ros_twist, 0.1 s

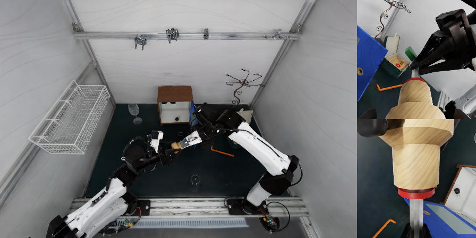R 242 -17 287, 26 37 -89, 79 44 42, 12. L 201 70 280, 44 -90 0, -75 -37 55, 79. Camera -130 65 883, 64 -1 -77, -1 -100 1

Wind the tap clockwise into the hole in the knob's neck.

right_twist: {linear: {x: 0.000, y: -0.003, z: 0.000}, angular: {x: 0.00, y: 0.00, z: 0.00}}
right_gripper: {position: 0.000}
left_twist: {linear: {x: 0.005, y: 0.005, z: -0.007}, angular: {x: 0.42, y: -0.72, z: 0.05}}
left_gripper: {position: 0.079}
